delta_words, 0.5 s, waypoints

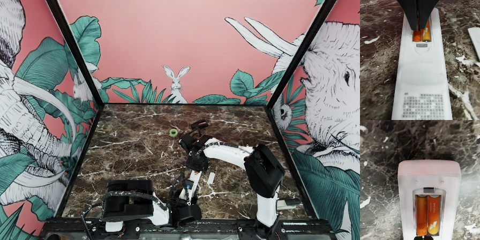R 90 842 384, 0 100 6, 92 2 -39, 0. L 56 874 289, 34 50 80, 92 -2 -39, 48. Camera 889, 1 77 64, 100 -1 0

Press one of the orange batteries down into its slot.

R right 4 down 25 near 5 tipnear 2 ccw 1 tipright 3 L right 0 close 15
